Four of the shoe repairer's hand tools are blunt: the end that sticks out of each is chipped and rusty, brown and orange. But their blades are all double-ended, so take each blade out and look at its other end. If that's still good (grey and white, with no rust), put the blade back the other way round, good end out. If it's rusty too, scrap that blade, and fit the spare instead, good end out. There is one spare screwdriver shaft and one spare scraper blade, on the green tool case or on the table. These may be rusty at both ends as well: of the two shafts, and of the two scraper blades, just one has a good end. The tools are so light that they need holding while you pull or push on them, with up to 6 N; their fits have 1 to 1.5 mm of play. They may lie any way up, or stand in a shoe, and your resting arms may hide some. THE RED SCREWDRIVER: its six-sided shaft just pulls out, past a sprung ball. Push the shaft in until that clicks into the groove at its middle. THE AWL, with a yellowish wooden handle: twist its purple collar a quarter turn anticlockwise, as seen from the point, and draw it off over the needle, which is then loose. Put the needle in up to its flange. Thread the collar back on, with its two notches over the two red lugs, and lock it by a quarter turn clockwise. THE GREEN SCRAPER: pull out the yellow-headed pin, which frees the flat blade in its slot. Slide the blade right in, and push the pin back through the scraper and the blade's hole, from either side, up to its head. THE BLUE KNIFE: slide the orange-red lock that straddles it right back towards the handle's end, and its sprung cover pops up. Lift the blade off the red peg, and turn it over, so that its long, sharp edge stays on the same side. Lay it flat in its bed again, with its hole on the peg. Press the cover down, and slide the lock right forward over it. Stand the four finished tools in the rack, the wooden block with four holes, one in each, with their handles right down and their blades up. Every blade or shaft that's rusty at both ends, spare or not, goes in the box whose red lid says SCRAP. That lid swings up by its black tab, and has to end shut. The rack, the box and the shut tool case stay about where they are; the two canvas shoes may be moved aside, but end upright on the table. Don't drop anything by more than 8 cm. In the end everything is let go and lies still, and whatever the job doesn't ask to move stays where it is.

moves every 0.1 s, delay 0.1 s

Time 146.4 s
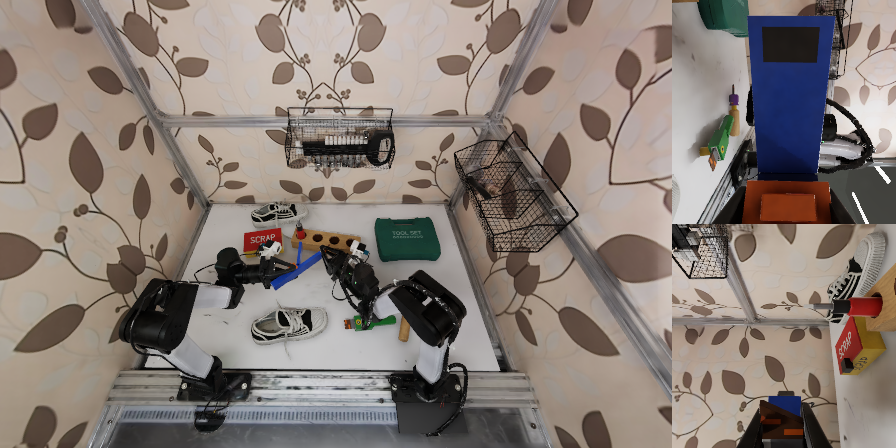C551 R490684370434493575494600504023 L471684349600501507501400496045

L494499500
L495499500
L495499500
L495499500
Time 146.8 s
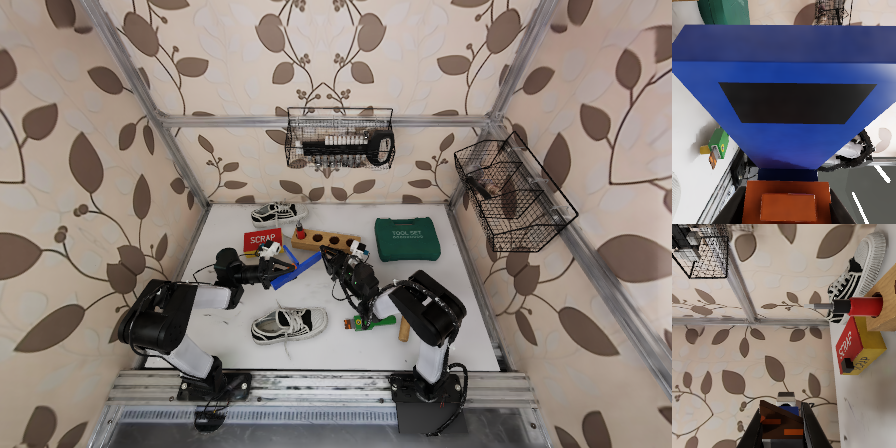C551 R490684370434493575494600504023 L471684348600501507501400496045

L496499501
L497499502
R502502502 L500499504
R502502502 L502499506
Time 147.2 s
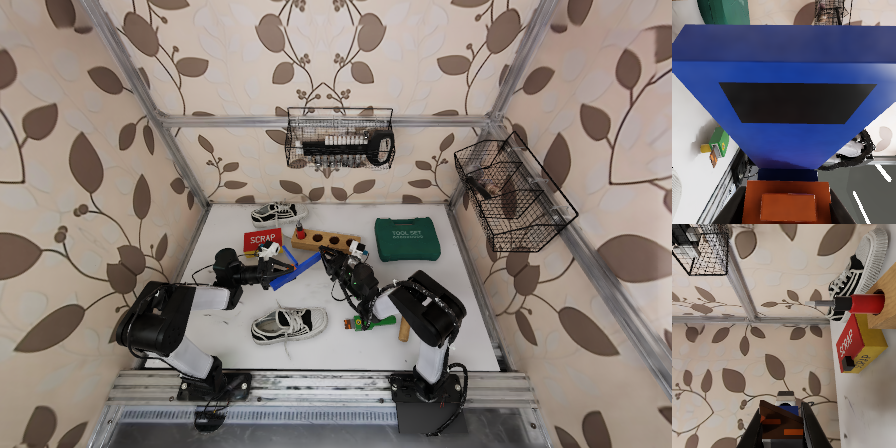C551 R489684369434493575494600504023 L470683348600501507502400496045

R502502502 L504499507
R502502502 L503499507
R502501502 L503499507
R502502502 L503499508
R502501502 L503499507
R502502501 L503499507
R501502501 L503499507
R501502501 L502499507
R500502500 L502499506
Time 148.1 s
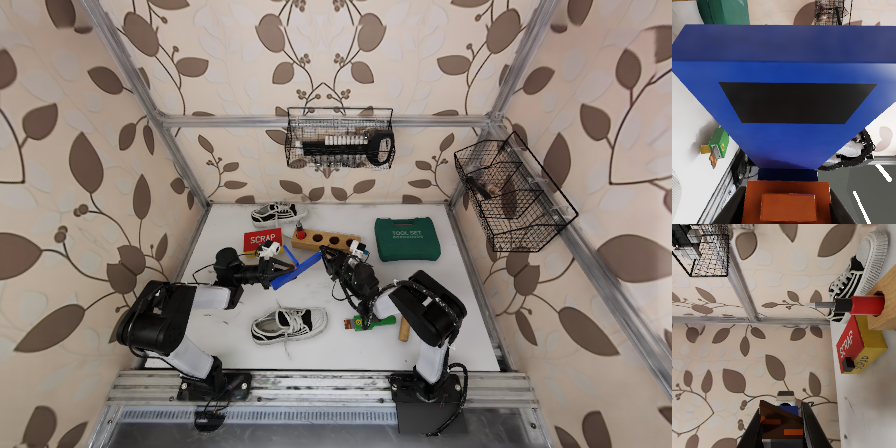C551 R490683370434493575494600504023 L471683348600501507502400495045

R499502499 L501500504
R498502499 L500500504
R498502498 L500500503
R498502498 L500500502
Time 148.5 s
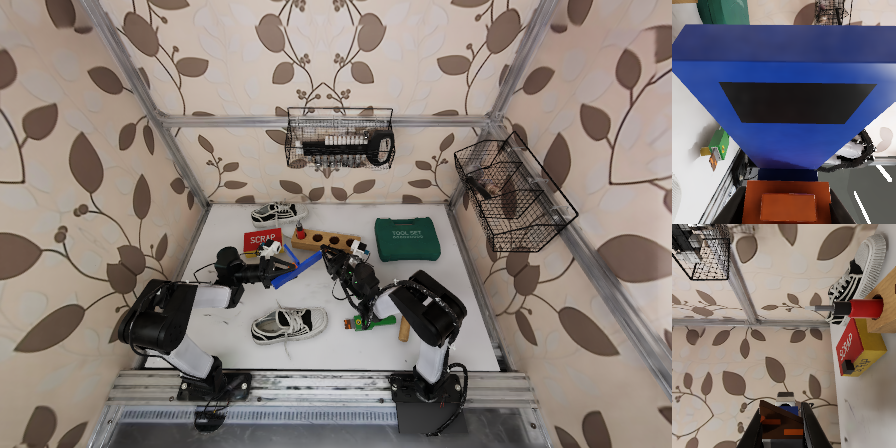C551 R491683370435493576494600504023 L471683349600501507502400495045

R498501498 L499499502
R498501498
R498501498
R498501498
R498501499
hold
R496501503
R493500507
R490500510
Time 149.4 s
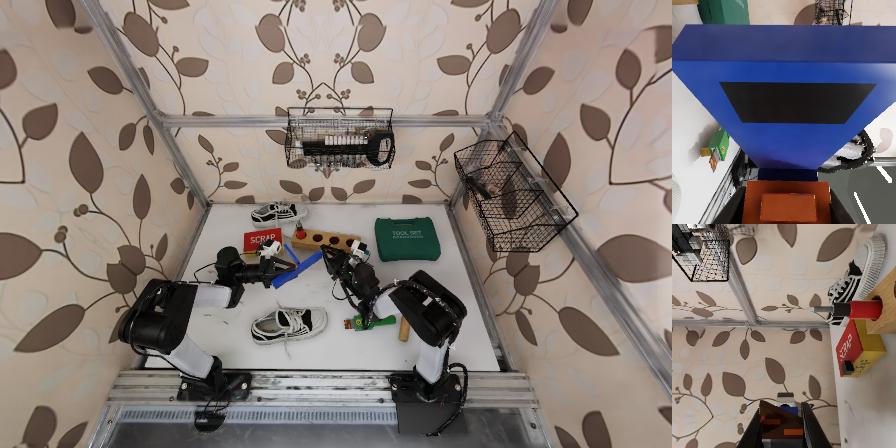C551 R491684371435493576494600504023 L471683349600501508502400495045

R488500513
R489500511 L501500498
R492500508 L503500496
R505500515 L504500494500503500490
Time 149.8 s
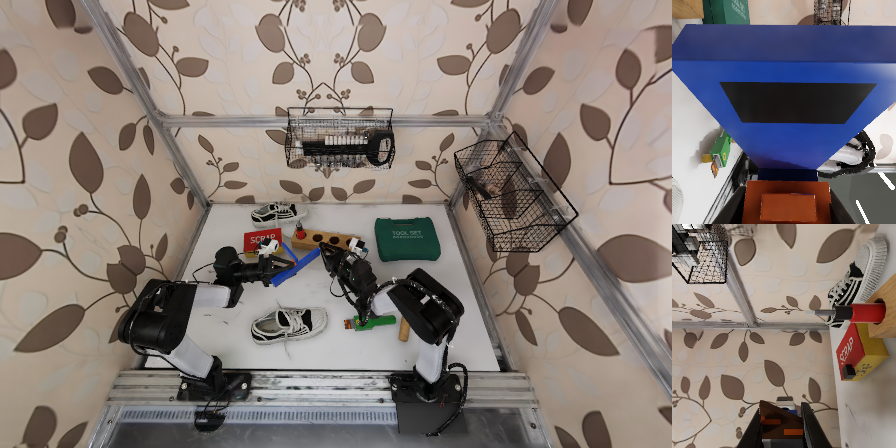C551 R489683373436494576495600504023 L470683351599501511502400495045

R517500524 L503501493500504500490
R524500530 L503501494500503500490
R526500531 L502501493500504500490
R532501534500505500490 L499502493499504500490
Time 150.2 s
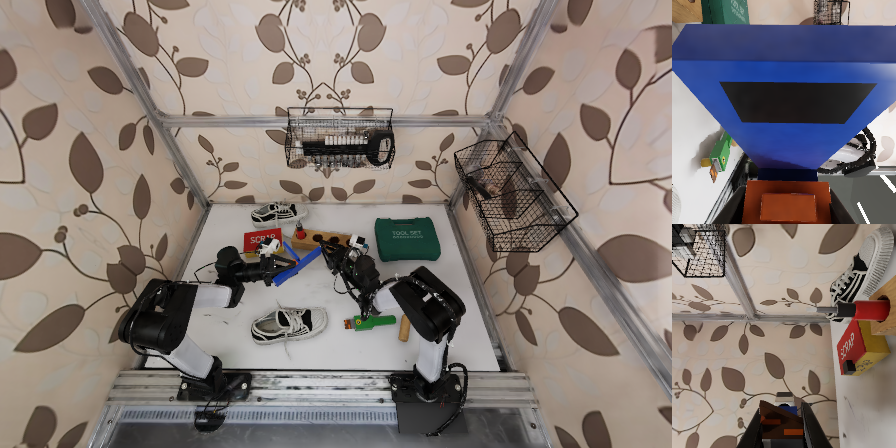C551 R490683374430493571495600504023 L471683352599501513502400494045

R537502537499508500490 L496502493499504500490
R541502540499511500490 L495503493499503500490
R544503542499514500490 L493504494499503500490
R546503544499516500490 L492504495498502500490
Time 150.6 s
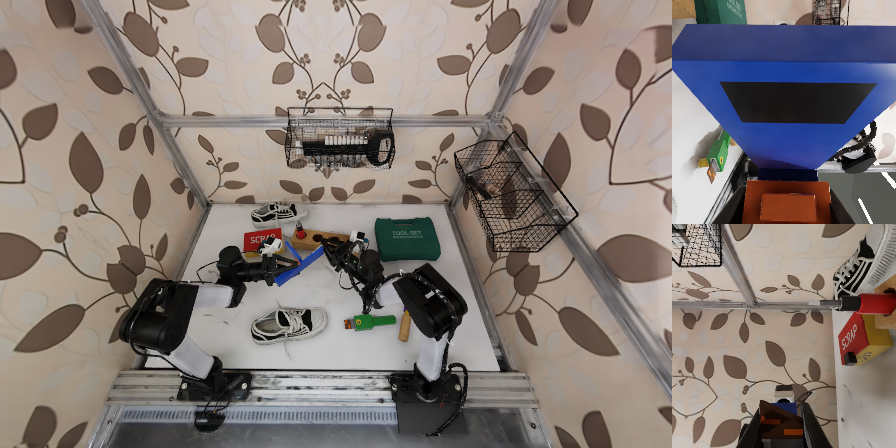C551 R490682375424494565494600503023 L473682351599501511502400493045

R525501528501509500490 L495505496497501500490
R506496515502502501490 L499506493496502501490
R500492512504499501490 L504507490495504501490
R502489513505499501490 L503507490495504501490
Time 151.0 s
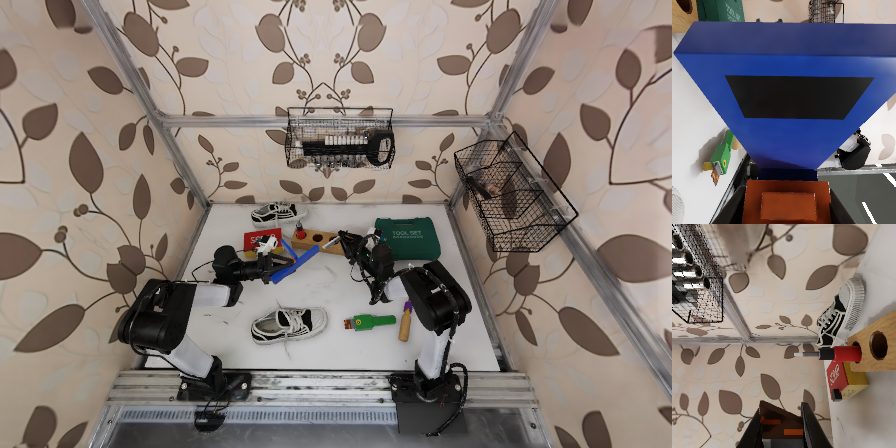C551 R505686386436498576496600499023 L469682353599501514502400491045

R503488513505499501490 L503505491496504500490
R503489512505500501490 L503502493497503500490
R500490510505500501490 L502500496
R497490508505499501490 L501499498
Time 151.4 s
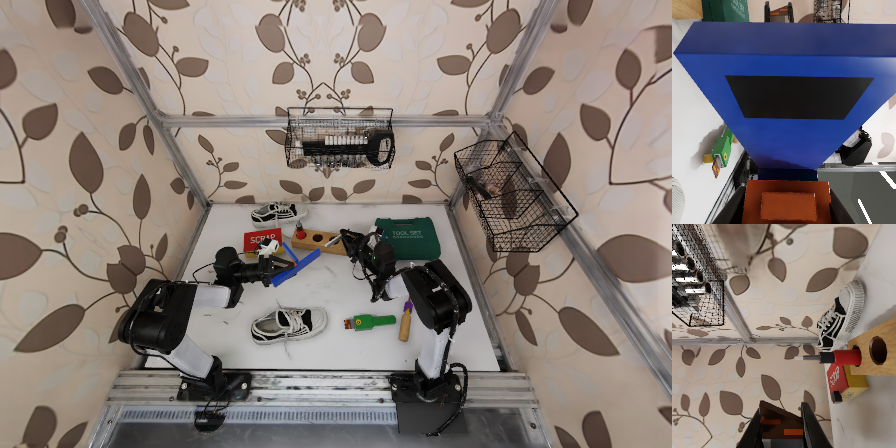C551 R507686388435498576496600499023 L470683351599501511502400494045

R497489508505499501490
R497488508505499501490
R497488508505500501490
R498490506504500501490
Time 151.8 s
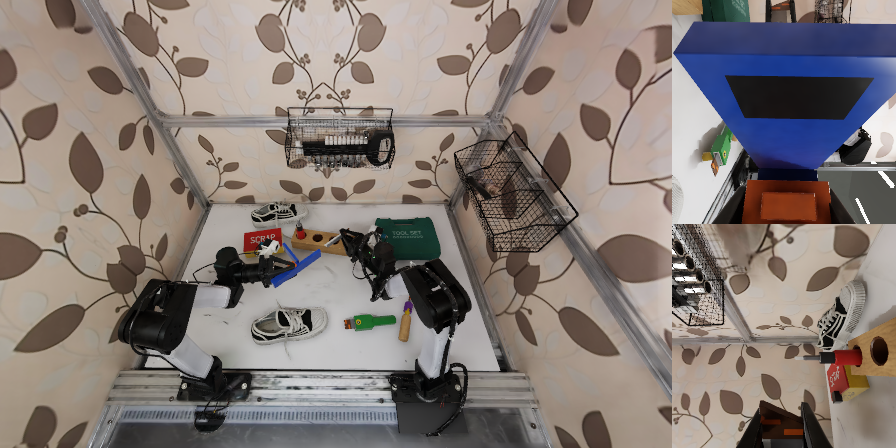C551 R506685389435497576495600500023 L470684351599502510502400495045

R499494503503500501490
R500496501
R500496501
R500496501
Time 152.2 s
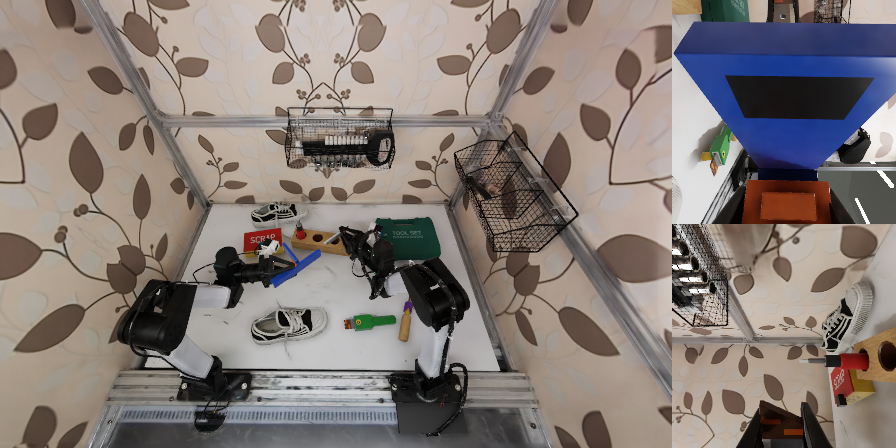C551 R506684390435495576495600502023 L470683350599501510502400495045

R500497500
hold
hold
hold
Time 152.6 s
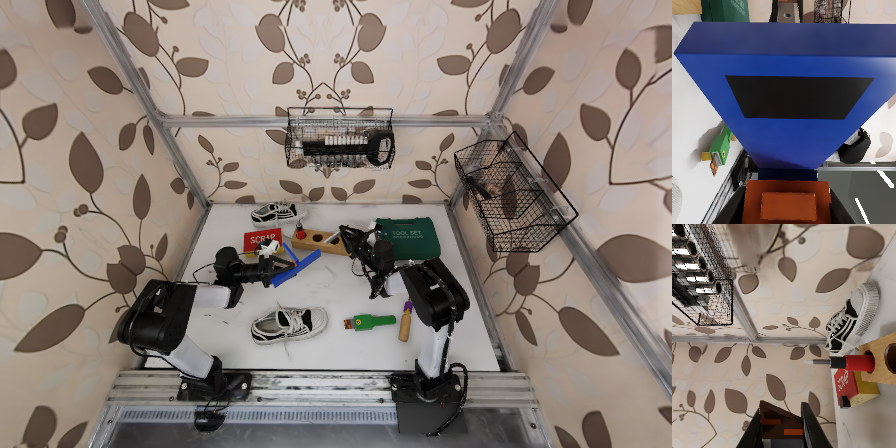C551 R506683390435493576494600504023 L470683350599501510502400495045

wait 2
R500502500513502484490
R500501500527504468490
R500501500538505455490
R500501500544506449490
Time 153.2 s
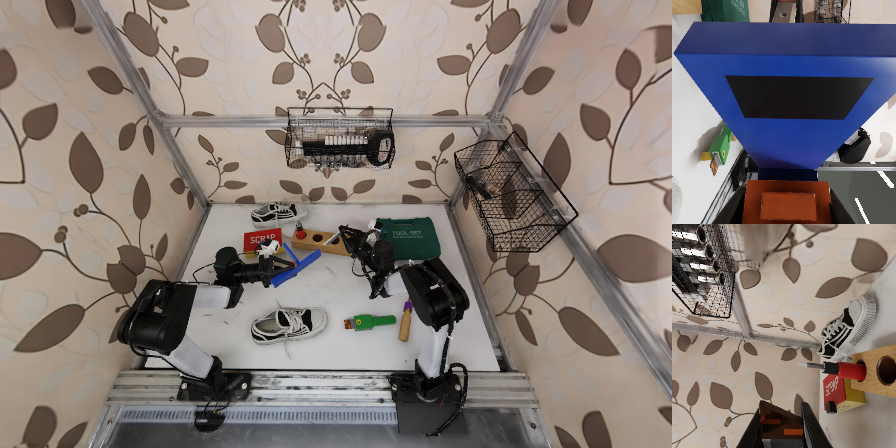C551 R506683390435493576510598517023 L470683350599501510502400495045

R500501500546506446490
R500501500548506444490
R500501500549507443490
R500501500549507442490
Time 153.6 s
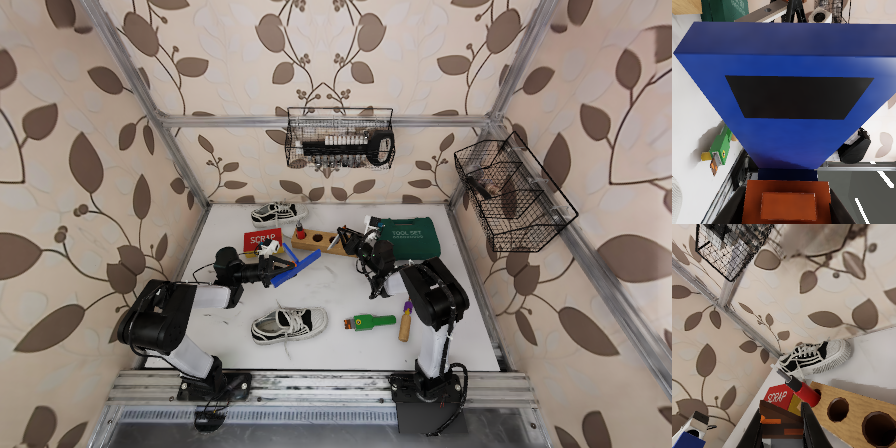C551 R506683390435493576554566552023 L470683350599501510502400495045

R500501500549507442490
R500500500549507443490
R500500500549507443490
R500501500549507443490
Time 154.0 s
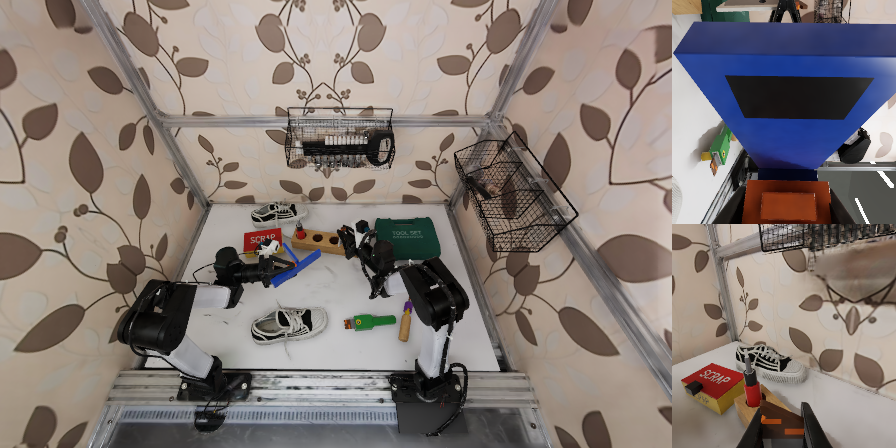C551 R506683390435493576576499565023 L470683350599501510502400495045

R500501500549507443490
R500501500549507443490
R506504488529503453490
R512507476509500463490
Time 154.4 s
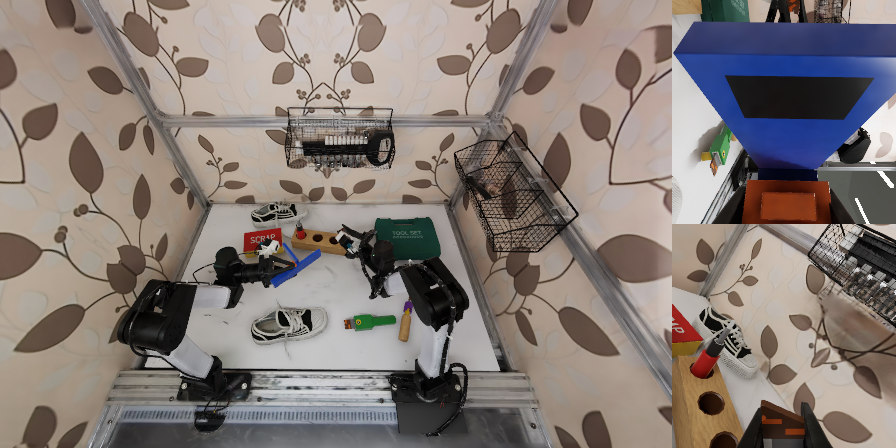C551 R506683390435493576560434546023 L470683350599501510502400495045

R516511466492499471490
R516512463484499476490
R513524464478499477490
R512542464471499476490
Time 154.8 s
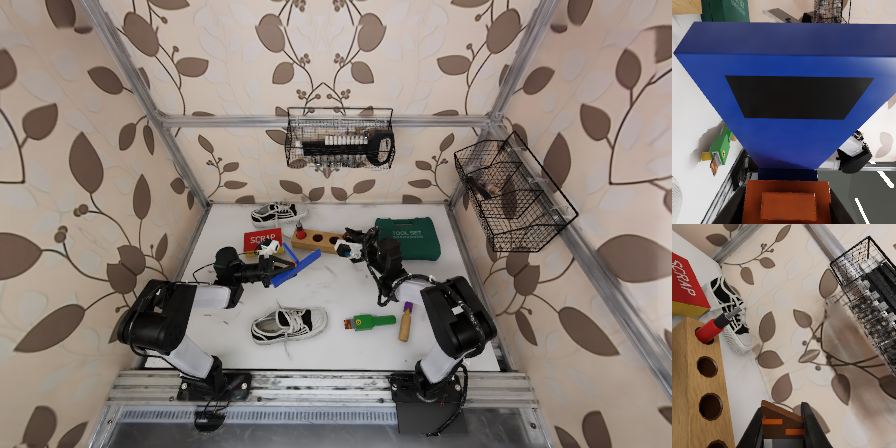C551 R509679383435505576541419541023 L470683350599501510502400495045

R512551464468499476490
R512548464469500477490
R510539465471500478490
R508533464473499478490
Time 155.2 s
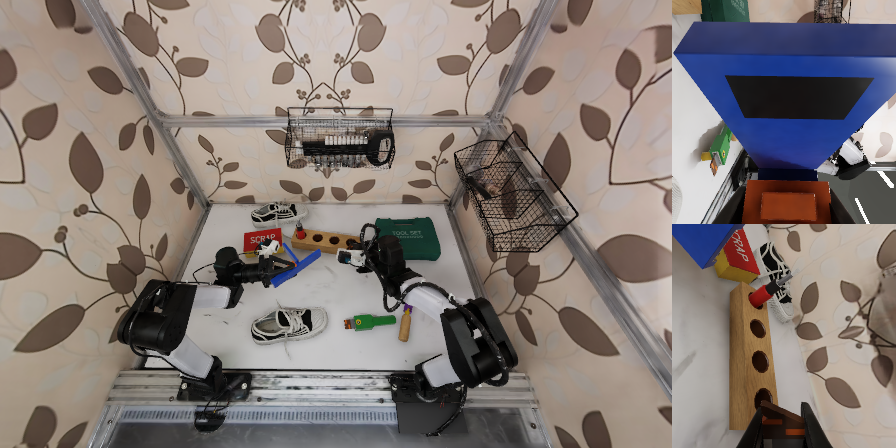C551 R513689374440539569523425562023 L470683350599501510502400495045

R507532465473499478490
R508533464473500478490
R508535464473500478490
R508538465473500478490
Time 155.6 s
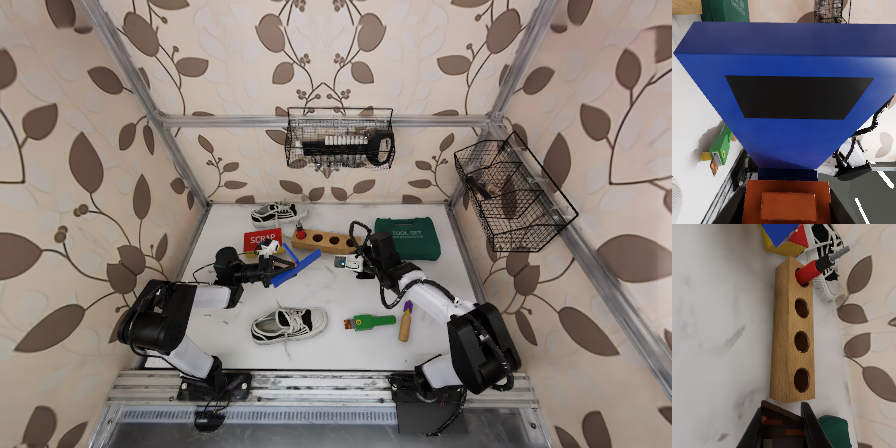C551 R514695367448563558510437577023 L470683350599501510502400495045

R508542466472500477490
R508542466472500477490
R506539467472500477490
R506537468473500477490
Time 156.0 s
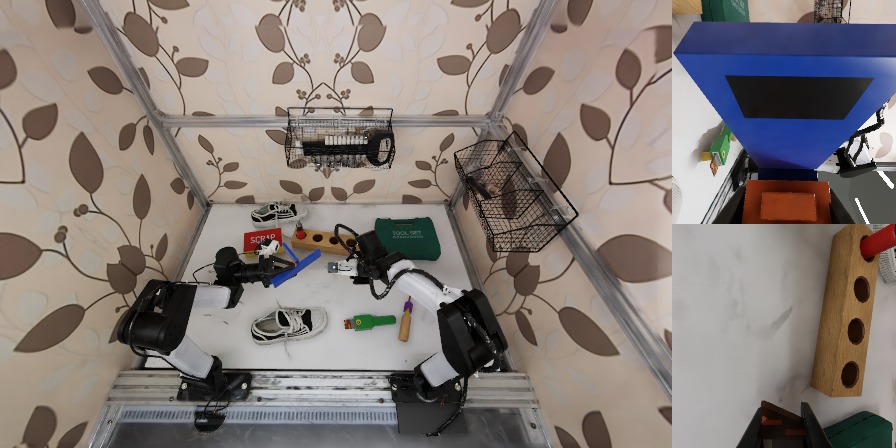C551 R513705362462583540498456590023 L470683350599501510502400495045

R505537469473501477490
R506537468473501477490
R504538470473502477490
R503538472473502477490
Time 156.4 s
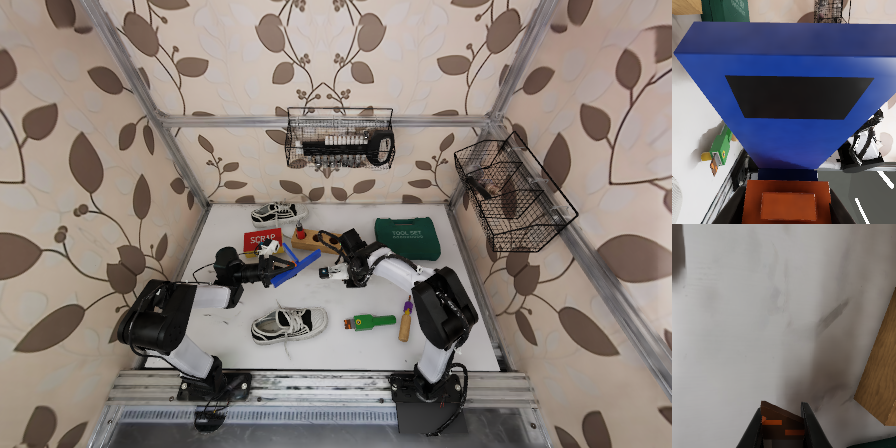C551 R511716358479596520490477597023 L470683350599501510502400495045

R506537475479502482490
R510537476485502487490
R514523476490502491490
R512512479493501493490
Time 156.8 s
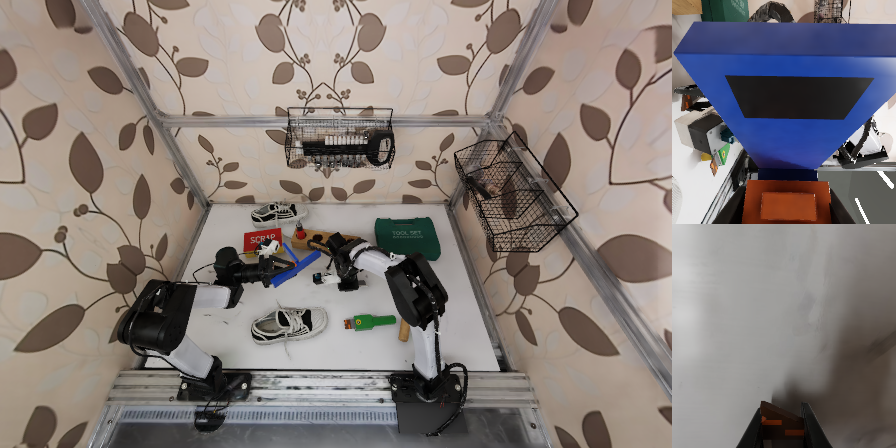C551 R509728357491599506489493599023 L470683350599501510502400495045

R510506481494501494490
R509505482494501494490
R509505481494501495490
R509505481493501495490
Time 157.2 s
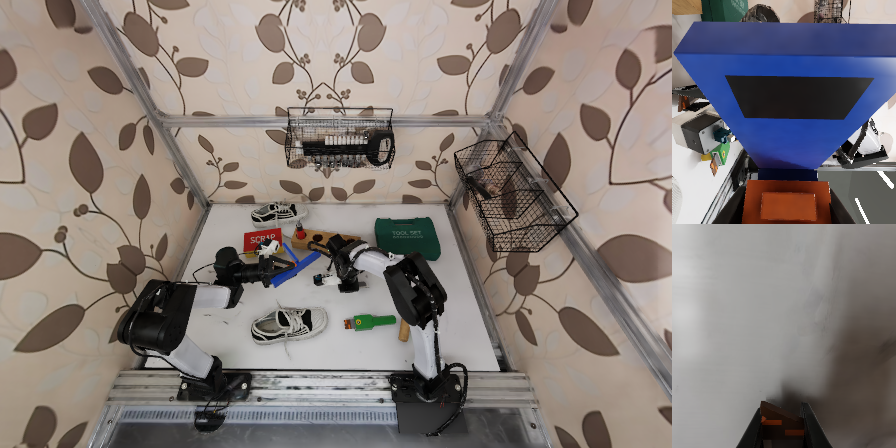C551 R509729357492599506489493599023 L470683350599501510502400495045

R509504482494501495490
R507502487495500496490
R505501491497500497518
R503500495498500498518
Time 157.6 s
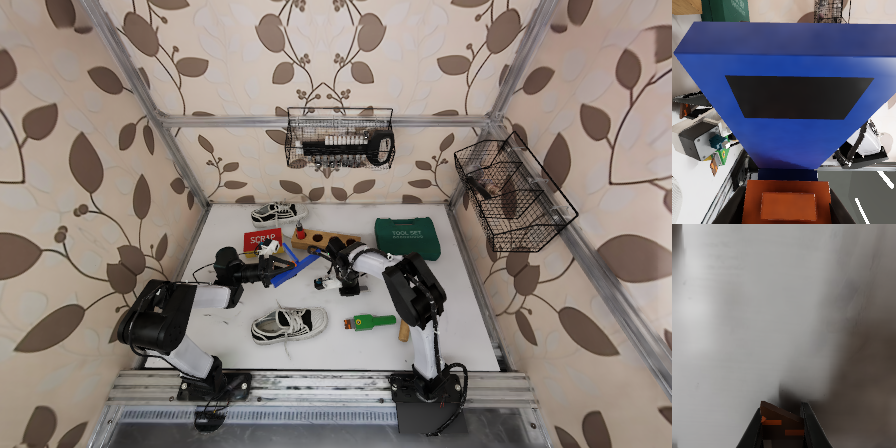C551 R511730353495600502490498599024 L470683350599501510502400495045

R502500498499500499516
hold
hold
hold
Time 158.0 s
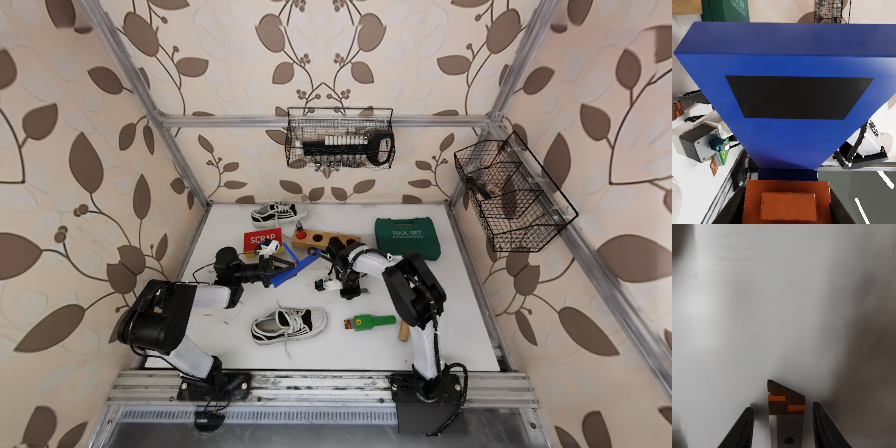C551 R512730352497600500490500599040 L470683350599501510502400495045

R499491501
R500482501
R499474502
R498466504
R504467507503500510500
R512470506502500518500
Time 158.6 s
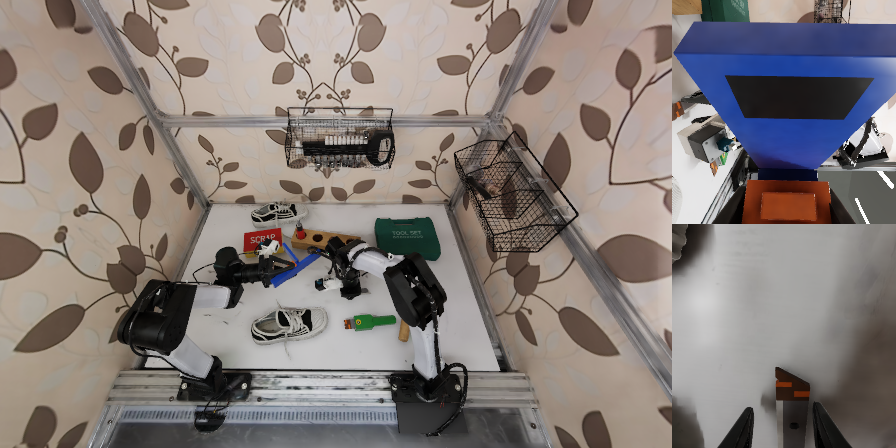C551 R512727351498600498490502599040 L470683350599501510502400495045

R518476505501499524500
R521481507501499527500
R516483507501497530500
R511482507502495531500
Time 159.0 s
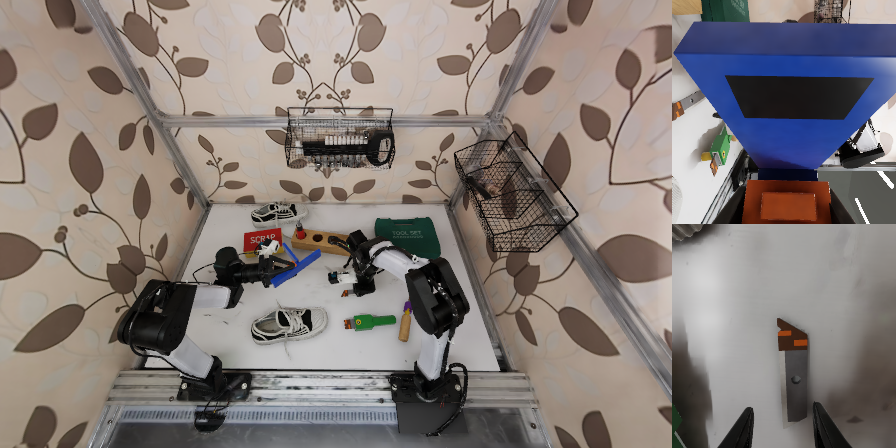C551 R520722351484599497494502600040 L470683350599501510502400495045

R508480507503495531500
R505480507505495528500
R502481505505495525500
R497482505505495519500
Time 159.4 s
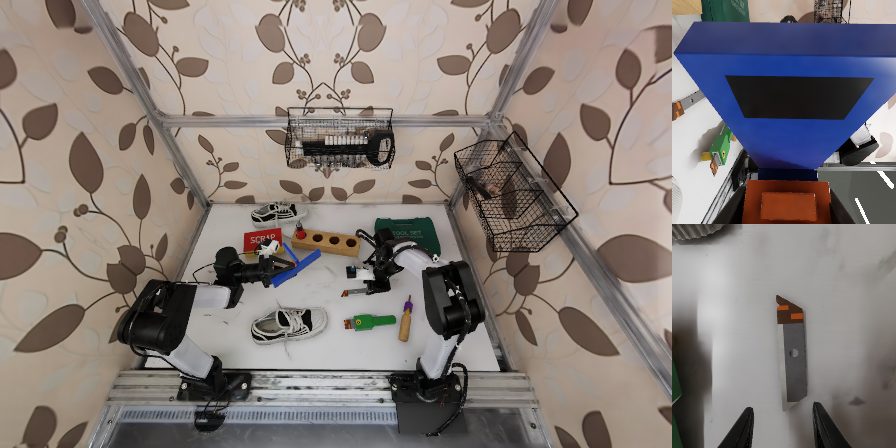C551 R528720352459591495495503600040 L470683350599501510502400495045

R497483505505495517500
R498484504505496515500
R501485504504497515500
R504487503503498514500
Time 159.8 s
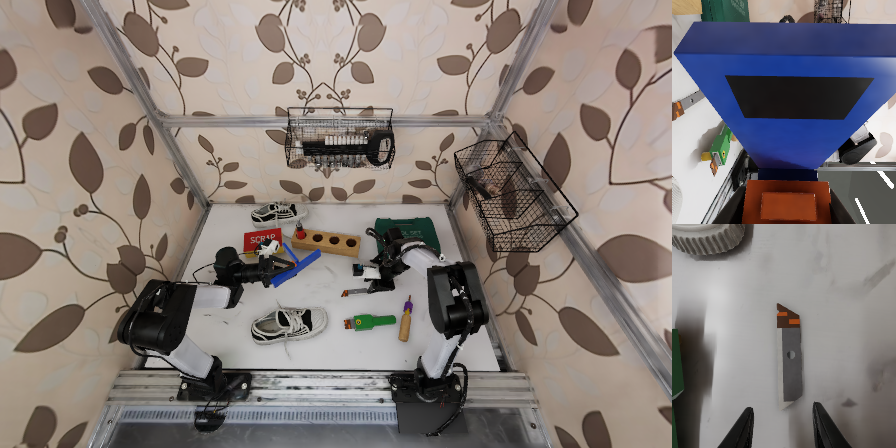C551 R529718353448585495492501600040 L470683350599501510502400495045

R504487501503498514500
R503488499502498513500
R500490498501498511500
R498491499501498508500
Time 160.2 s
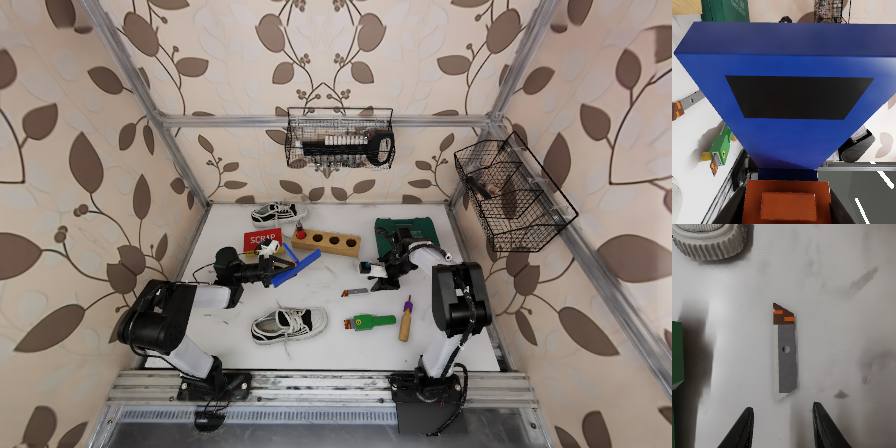C551 R531716353441581496492499600040 L470683350599501510502400495045

R497493499501498507500
R497494499501499506500
R498494500501500505500
R498495500501500505500
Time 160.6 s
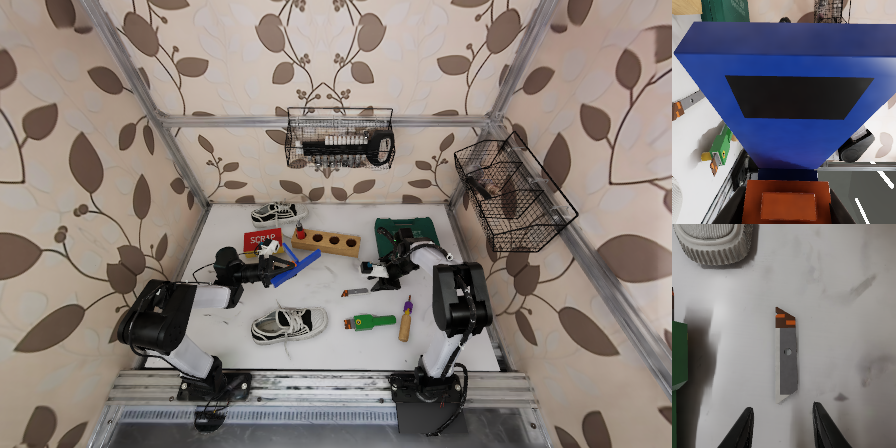C551 R531715353439579496490498600040 L470683350599501510502400495045

R499495500501500504500
R499496500
R499497501
hold
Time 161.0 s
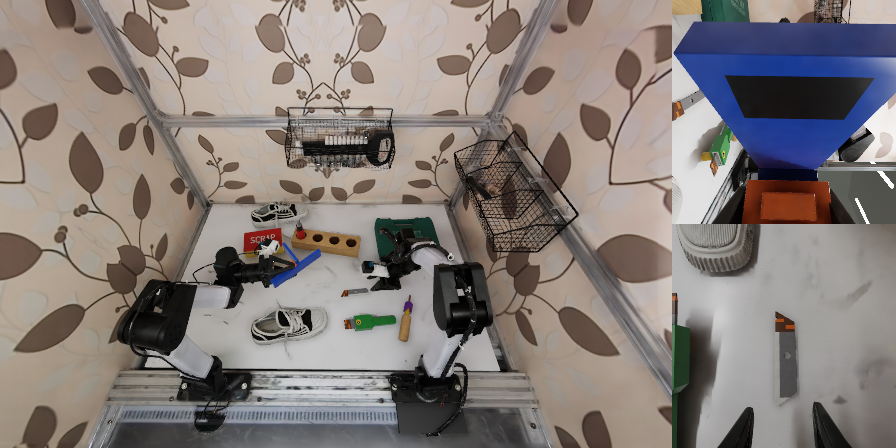C551 R531714353436577496490498600040 L470683350599501510502400495045

hold
hold
hold
R496514502
R492528503500499499500
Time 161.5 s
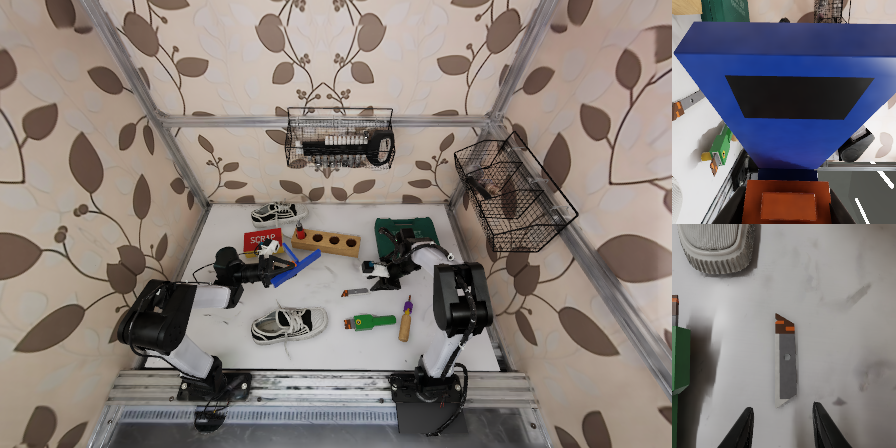C551 R530714353435576496490497599040 L470683350599501510502400495045

R490534504
R490534505
R489531504
R489527504
